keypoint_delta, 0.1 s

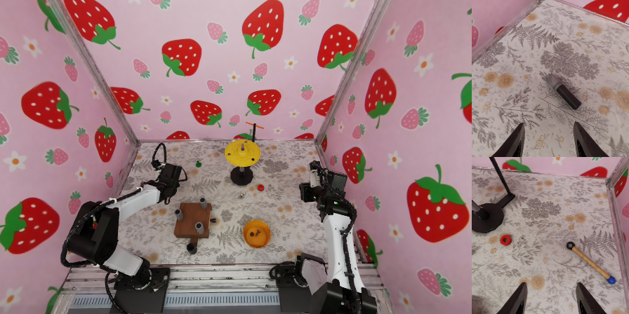R 287 691 420, -7 66 75, 99 -1 10, 52. L -345 782 500, -44 66 62, 83 3 56, 51. Camera 898, -1 77 64, 100 1 0

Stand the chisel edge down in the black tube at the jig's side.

R500500500495501499504501500 L522524530437485482473488460
